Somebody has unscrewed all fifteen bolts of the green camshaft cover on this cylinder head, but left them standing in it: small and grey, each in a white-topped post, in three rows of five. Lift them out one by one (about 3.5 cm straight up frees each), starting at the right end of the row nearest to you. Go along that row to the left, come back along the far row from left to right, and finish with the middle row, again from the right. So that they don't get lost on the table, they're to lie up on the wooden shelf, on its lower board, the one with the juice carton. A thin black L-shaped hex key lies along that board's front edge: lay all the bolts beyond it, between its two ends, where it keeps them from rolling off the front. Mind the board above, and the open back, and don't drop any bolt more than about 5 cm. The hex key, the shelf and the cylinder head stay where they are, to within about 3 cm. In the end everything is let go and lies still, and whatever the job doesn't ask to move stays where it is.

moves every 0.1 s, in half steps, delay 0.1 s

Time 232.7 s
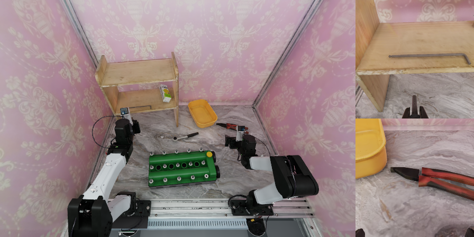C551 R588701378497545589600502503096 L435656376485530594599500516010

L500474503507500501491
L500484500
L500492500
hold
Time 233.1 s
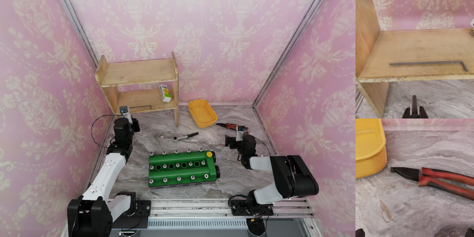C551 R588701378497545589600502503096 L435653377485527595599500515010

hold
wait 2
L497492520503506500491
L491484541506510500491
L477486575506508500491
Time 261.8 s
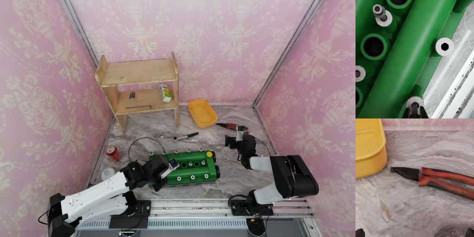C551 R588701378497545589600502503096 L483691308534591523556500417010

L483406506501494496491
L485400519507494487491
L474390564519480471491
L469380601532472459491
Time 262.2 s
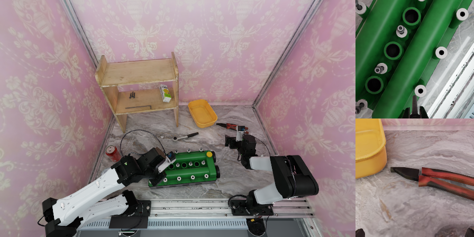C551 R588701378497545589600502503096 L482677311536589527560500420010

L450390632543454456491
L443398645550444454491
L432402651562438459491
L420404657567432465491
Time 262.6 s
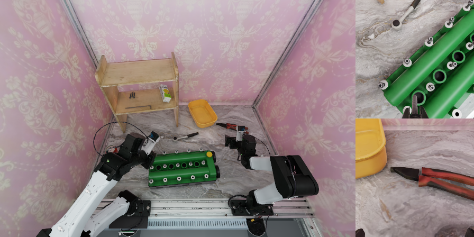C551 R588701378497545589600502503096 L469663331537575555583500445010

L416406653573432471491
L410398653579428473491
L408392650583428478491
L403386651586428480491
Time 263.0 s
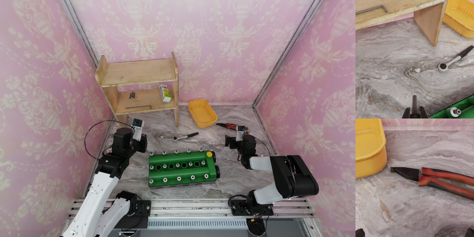C551 R588701378497545589600502503096 L454655355516547587598501482010

L406388654580438486491
L409388654578444492491
L432418654555468495491
L454442651538488498491
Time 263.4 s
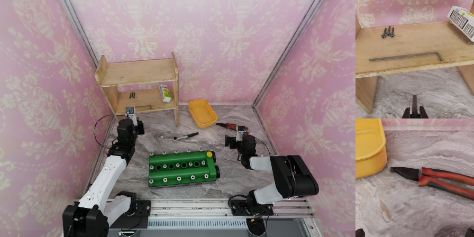C551 R588701378497545589600502503096 L443654376493529595600502507010

L465444648528498497491
L475446646524502498491
L484456643520502500491
L485472642514504500491
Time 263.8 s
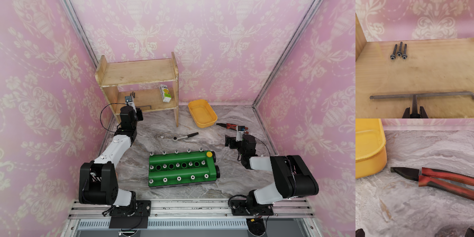C551 R588701378497545589600502503096 L436656400486526596599500514010

L484484637508504500491
L479494636506504500491
L479494622503504500491
L480498609499504501491
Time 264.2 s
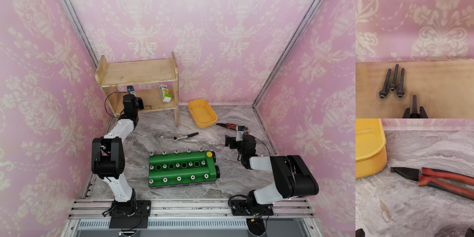C551 R588701378497545589600502503096 L433658423486526596599499514010

L484498579
L484494557499500501491
L491494530
L493492518
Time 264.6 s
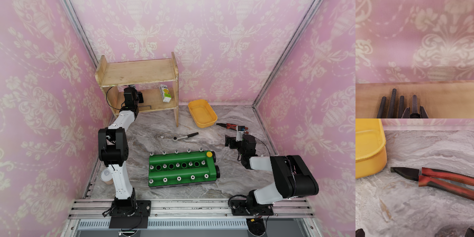C551 R588701378497545589600502503096 L431659435486528595599500515010

L496490510
L496488510
L496488510
L496488510
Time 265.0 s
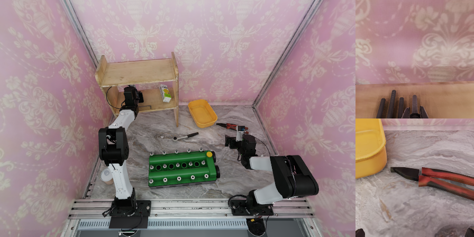C551 R588701378497545589600502503096 L431659435486529595599500515010

L494490509
L494492506
L499494504
L503494503
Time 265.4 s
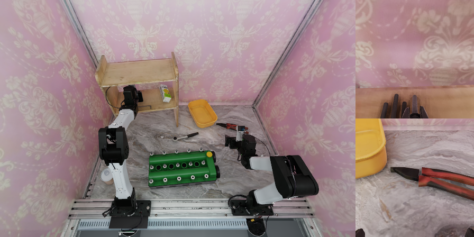C551 R588701378497545589600502503096 L430659436486528595599500515010

L503494503
L501494501
L501496501
L501496501
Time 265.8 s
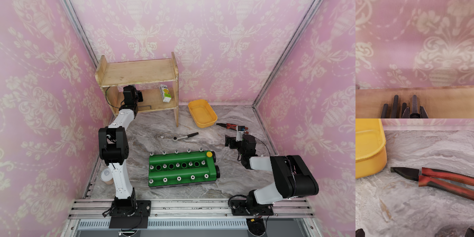C551 R588701378497545589600502503096 L430659437486528595599500514010

hold
hold
hold
hold
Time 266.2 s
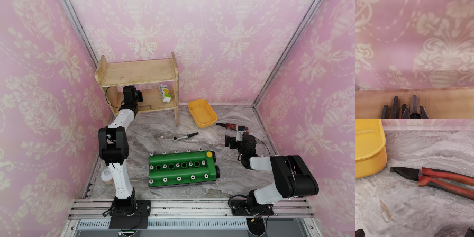C551 R588701378497545589600502503096 L430658437486527595599500514010

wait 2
L500492500500500500521
L501480499500500500521
L504466479504500501517
L506460456507498501500
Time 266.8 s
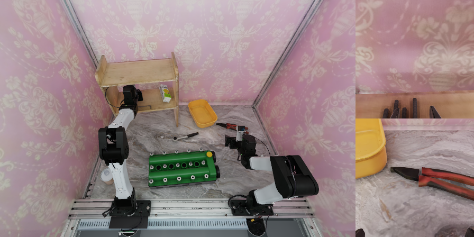C551 R588701378497545589600502503096 L430656437486526596599500514029

L512466422506498500500
L511454397508498500500
L515448367511496500500
L520454347511496500500
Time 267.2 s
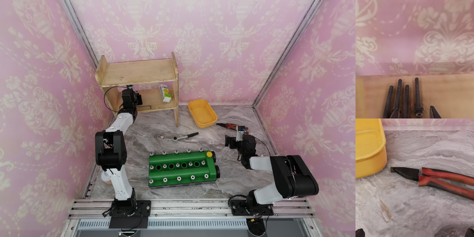C551 R588701378497545589600502503096 L430657427486527595599500515029

L537494324496504499500
L548526315483514497500
L555552305466526498500
L561578300449536498500
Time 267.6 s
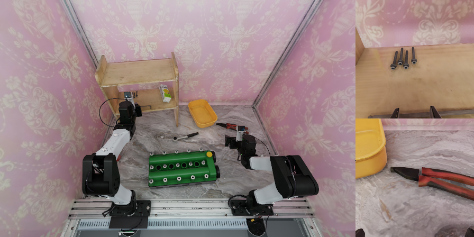C551 R588701378497545589600502503096 L435655400489529595599501512029

L568574295439548500500
L573572290434554500500
L576576284428560503500
L573586275424562507500
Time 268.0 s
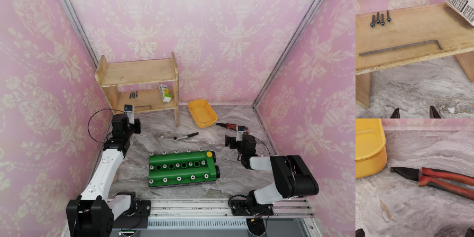C551 R588701378497545589600502503096 L443657372508545589600501491029

L565590276421560513500
L557580277424558518500
L545582284428548522500
L532588289430538527500
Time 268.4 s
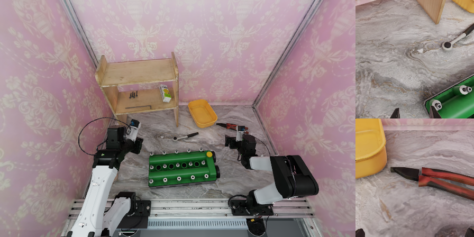C551 R588701378497545589600502503096 L452664344525570567593501464029

L524594309440528528500
L516590331451520530500
L519596365466520523500
L521600395478518517500
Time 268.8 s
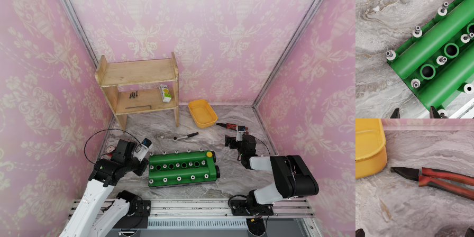C551 R588701378497545589600502503096 L462672319531584544581501441029

L510606432485512513500
L504604459489508509500
L490584482493498504500
L489568489496496504500
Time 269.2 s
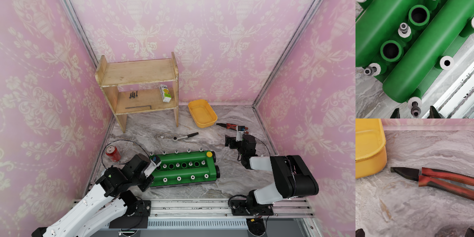C551 R588701378497545589600502503096 L467689308531590531572500430029

L489540492
L491526492
L489516492
L487516490497496503500
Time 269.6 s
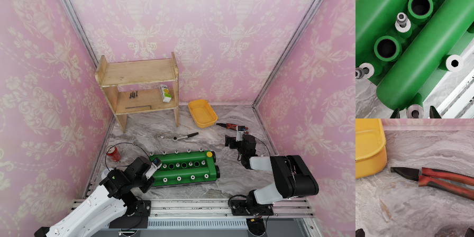C551 R588701378497545589600502503096 L467692308532589532572500430029

L486518489496496504500
L484518488496496504500
L486516489496496504500
L487512490496496504500
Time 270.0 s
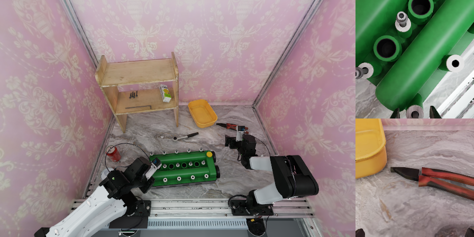C551 R588701378497545589600502503096 L467693308532589532572500431029

L490508493
L494506494
L496504496
hold
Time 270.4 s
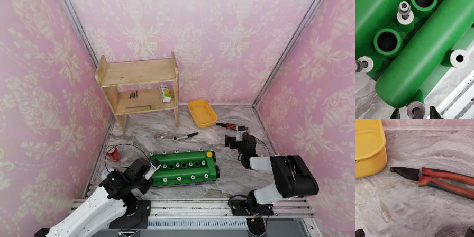C551 R588701378497545589600502503096 L466694307530590532573500432029

hold
hold
hold
L501500501501502499470
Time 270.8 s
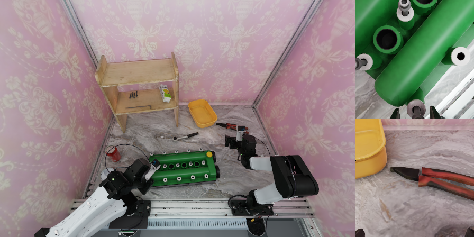C551 R588701378497545589600502503096 L465694307529590531573500432029

L501500501501502499470
L496480496499502501488
L493458490496500504492
L491432492496500504492
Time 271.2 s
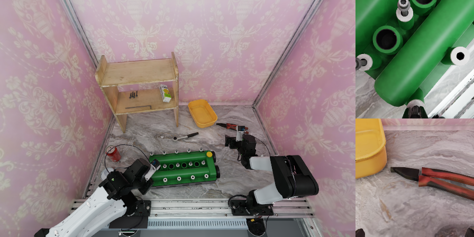C551 R588701378497545589600502503096 L465694307530590531573500432009

L490412493497498503492
L502400513507500493492
L512392531514502483492
L504376585532488473492
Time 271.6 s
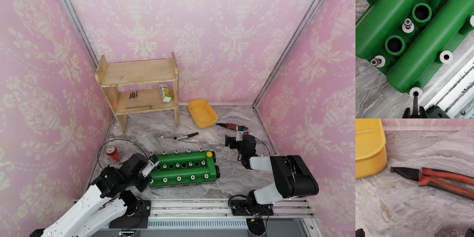C551 R588701378497545589600502503096 L465680308531589534574500433009

L495364629548474465492
L469376667560452464492
L452384687569438466492
L443386690579434471492
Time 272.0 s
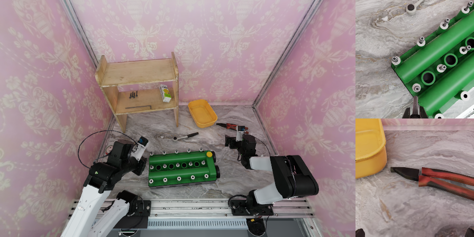C551 R588701378497545589600502503096 L459664325530576558589500454009

L442384689586434472492
L439384683590434476492
L433376681594432477492
L432370679593436484492
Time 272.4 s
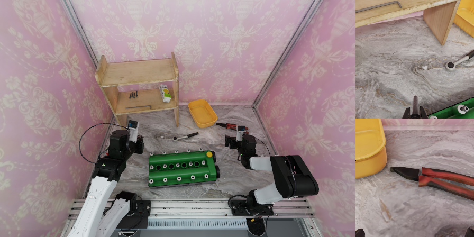C551 R588701378497545589600502503096 L451656351513551585599501484009

L431364675592440489492
L449398673571460493492
L464436669549480498492
L470448660534490499492
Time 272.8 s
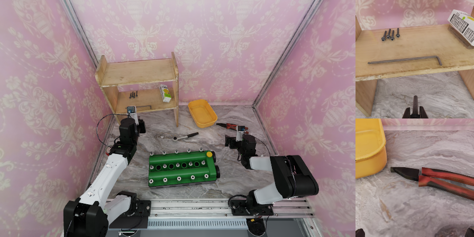C551 R588701378497545589600502503096 L445654378492529595600501508009

L474444656528496500492
L478446652524500498492
L481460649518502501492
L481480646510502501492
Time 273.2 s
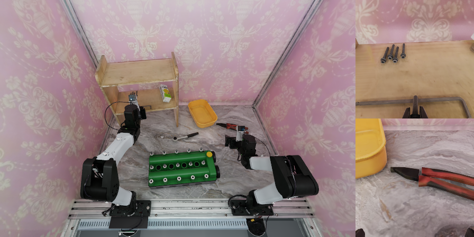C551 R588701378497545589600502503096 L440655403487525596599500514009

L481496643504504501492
L478498629501504501492
L475502615499504501492
L477502584499502501492
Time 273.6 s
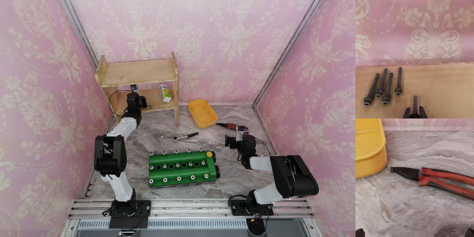C551 R588701378497545589600502503096 L437657425487526596599499514009

L478502563499500501492
L485502536
L489496523
L492494514
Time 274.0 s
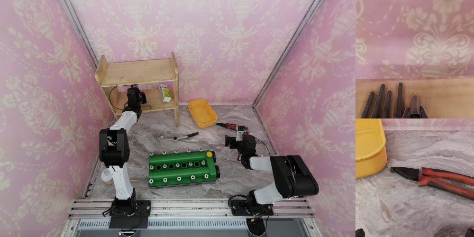C551 R588701378497545589600502503096 L436659433486528595599499514009

L490490513
L492488514506500503492
L489488514506500503492
L490490513
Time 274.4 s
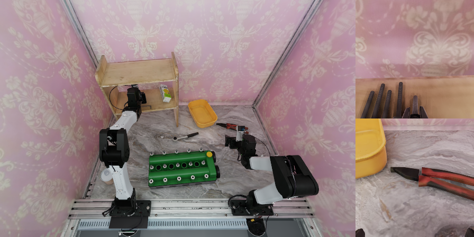C551 R588701378497545589600502503096 L435659433486529595599499515009

L494494509
L500494506
L503492503
L503490503
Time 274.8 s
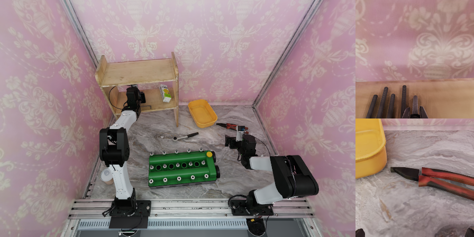C551 R588701378497545589600502503096 L434659434486528595599500515009

L503492503
L501496501
hold
hold
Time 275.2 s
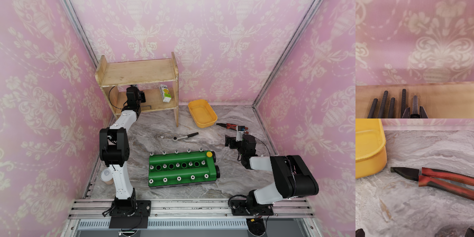C551 R588701378497545589600502503096 L434658435486527595599500514009

hold
hold
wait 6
L500492500500500500522
L500482500500500500522
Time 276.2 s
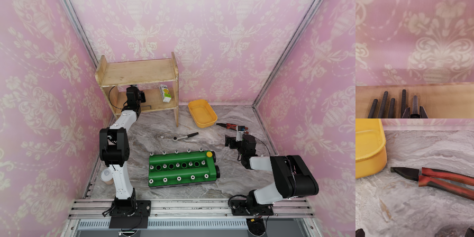C551 R588701378497545589600502503096 L434658435486526595599500514011

L503470480503500500517
L505460460506498500500
L509464428506498500500
L508452402508496500500
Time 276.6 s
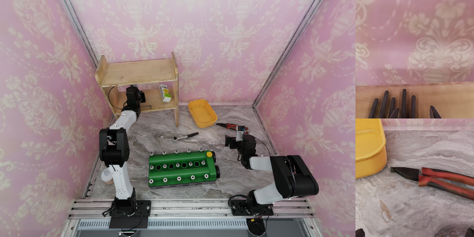C551 R588701378497545589600502503096 L434659432486528595599500514030

L515446375511496500500
L519448360513494498500
L533492334494502497500
L543532321476510496500
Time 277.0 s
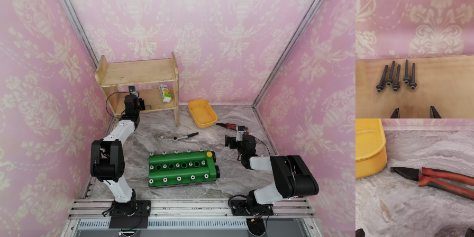C551 R588701378497545589600502503096 L437656414486527595599501514030

L549554311453520494500
L556568304433528494500
L559570301422534497500
L562580293412536498500
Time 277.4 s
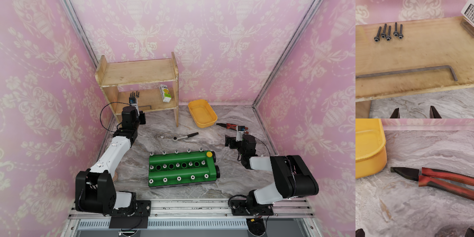C551 R588701378497545589600502503096 L444658387496542591600501504030

L561594297407538504500
L556590304408538508500
L550596325418534513500
L544604340427532515500
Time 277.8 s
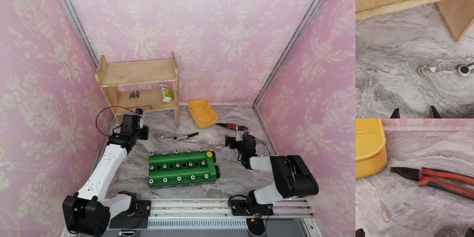C551 R588701378497545589600502503096 L454667363510573568599500485030

L539606382446528515500
L533608417463526512500
L516606449476516507500
L504598473487506504500
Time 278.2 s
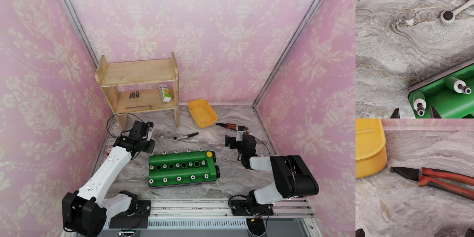C551 R588701378497545589600502503096 L462682348514588546596500470030

L498576484493502502500
L497560486494502503500
L500532489
L500518489
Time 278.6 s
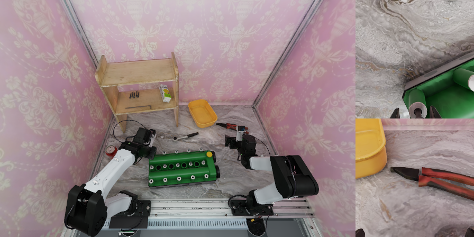C551 R588701378497545589600502503096 L462694346513590541595500469030

L498510487
L498510484
L495512482
L497514480494502503500
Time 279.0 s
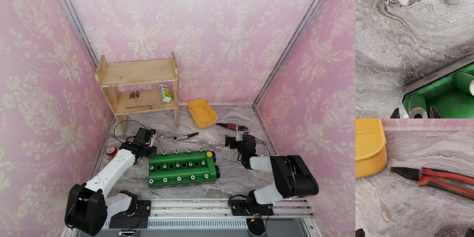C551 R588701378497545589600502503096 L462694347514590542595500469030

L497512483
L497504486
L497500492
L497498494
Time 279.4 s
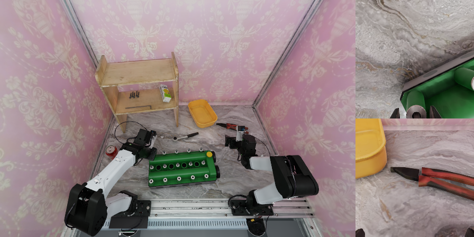C551 R588701378497545589600502503096 L462695345513591540595500468030

L497500494
L499502496
hold
hold
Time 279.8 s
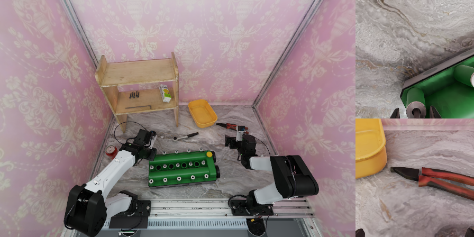C551 R588701378497545589600502503096 L462695344513591540595500468030

hold
hold
L500498500501498499470
L500496500501498499470
L497474492497498500488
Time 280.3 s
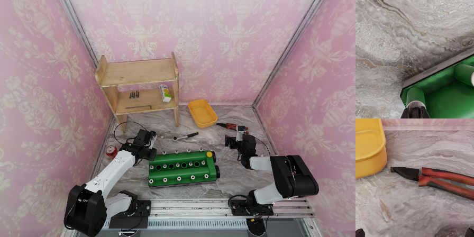C551 R588701378497545589600502503096 L462695344513591540595500468011

L494452486493498502491
L490422490496494501491
L489404495499490501491
L483376529525478494491
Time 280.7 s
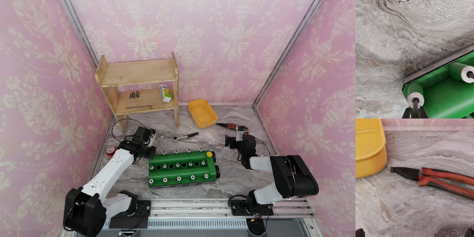C551 R588701378497545589600502503096 L461688344513591540595500468010

L480352564552468486491
L467346594576458482491
L459344617590452479491
L447350635602450481491
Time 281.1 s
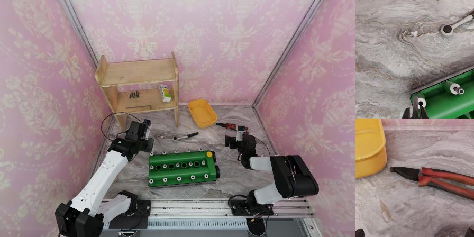C551 R588701378497545589600502503096 L460669350513579561598501478010

L440356642604448484491
L434364642607450490491
L431356642612452491491
L443388654589468494491
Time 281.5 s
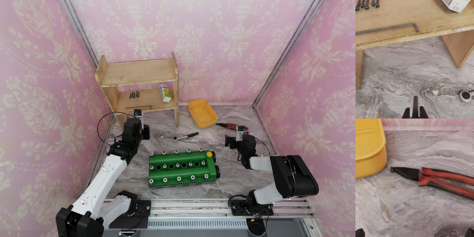C551 R588701378497545589600502503096 L453656368500545589600502499010

L456418660564482498491
L464446663541492498491
L471454662528496497491
L476454657523498497491
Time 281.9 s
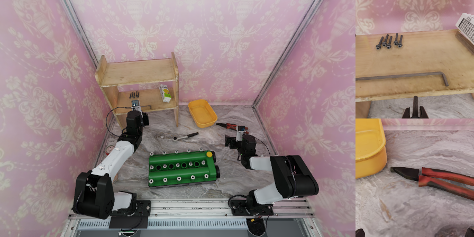C551 R588701378497545589600502503096 L446656392489528595599501511010

L475464655518500498491
L477482650511500500491
L474498647506500500491
L472502635501500499491
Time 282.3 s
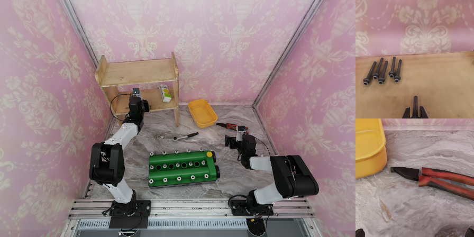C551 R588701378497545589600502503096 L443656416488525596599500512010

L471504622499500499491
L469506590
L468506567499496501491
L477508539
